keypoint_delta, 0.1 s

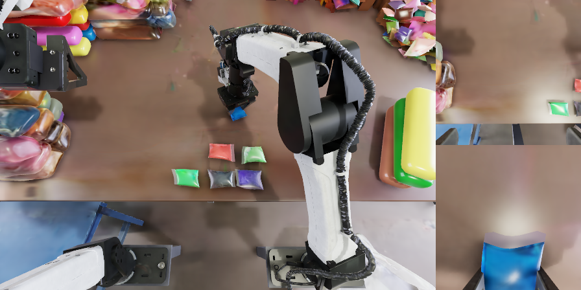R 54 536 377, 0 100 -1, 91 0 42, 41. L -260 234 222, 0 90 44, 100 0 -1, 93. Camera 549, 0 91 42, 100 0 0

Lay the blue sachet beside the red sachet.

R499480499505500499497500496 L500500500505500500496500500
